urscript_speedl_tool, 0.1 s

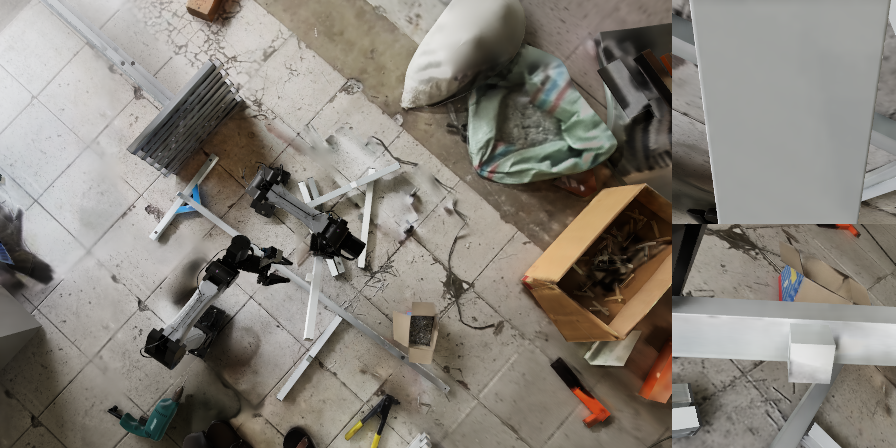R -173 1147 -96, 93 28 -24, -7 -52 -85, 59. L -74 1198 -43, -33 84 -42, 94 25 -23, 24. Camera 1392, -1 100 5, 100 1 0

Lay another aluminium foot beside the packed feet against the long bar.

speedl(in_tool([-0.002, -0.002, 0.003, 0.00, 0.00, 0.00]), a=5) # right
rq_move(94) # right
speedl(in_tool([0.000, 0.000, 0.000, 0.00, 0.00, 0.00]), a=5) # left
rq_move(255) # left
